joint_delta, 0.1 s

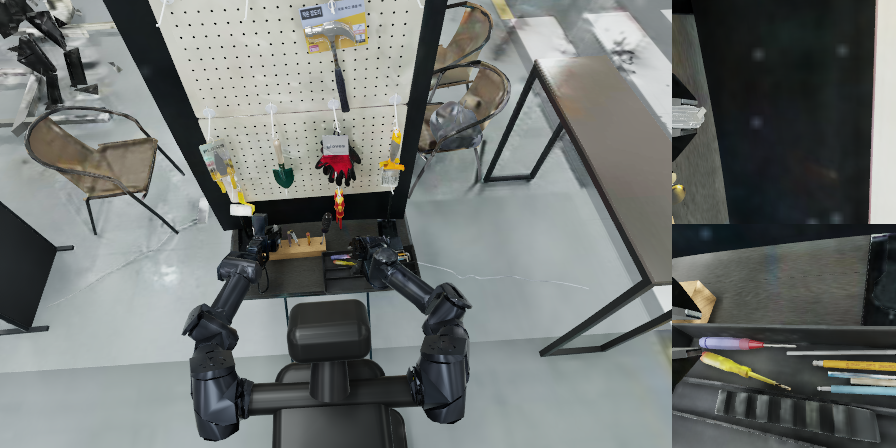R joints -40 -21 55 -70 -152 -23 -50, 581 -97 122, 39 30 -87, -90 -5 -43, 22. L joints -39 21 -40 -52 45 20 1, 679 189 140, 81 -25 -54, -23 -97 9, 15. Camera -159 -25 1448, 55 -1 -84, -6 -100 -3

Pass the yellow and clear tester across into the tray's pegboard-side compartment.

R528484474460480505517514 L498526512435518541518485
